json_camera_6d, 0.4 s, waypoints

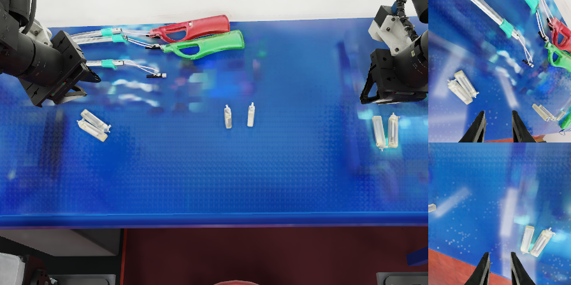R 252 -71 685, -25 34 91, 96 1 27, 25. L -206 -94 702, 37 15 92, 74 -65 -19, 31. Camera 702, -5 -39 -92
{"right": {"position": [0.252, -0.071, 0.685], "rotation": [-0.082, -0.940, 0.331, 0.964, 0.010, 0.266], "gripper": 0.025}, "left": {"position": [-0.206, -0.094, 0.702], "rotation": [-0.567, -0.746, 0.348, 0.735, -0.649, -0.194], "gripper": 0.031}}

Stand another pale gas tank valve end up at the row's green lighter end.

{"right": {"position": [0.309, -0.054, 0.704], "rotation": [0.147, -0.780, 0.609, 0.989, 0.106, -0.103], "gripper": 0.020}, "left": {"position": [-0.267, -0.067, 0.738], "rotation": [-0.844, -0.383, 0.375, 0.507, -0.797, 0.327], "gripper": 0.029}}
